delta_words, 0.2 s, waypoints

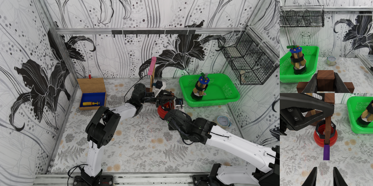R 178 693 400, -2 66 75, 100 0 3, 30. L 169 664 516, 100 -3 3, 3 0 -100, 25. Camera 919, 0 78 63, 100 0 0

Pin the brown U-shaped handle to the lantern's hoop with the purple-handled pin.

R left 2 down 15 away 16 tipleft 1 open 1 L close 25
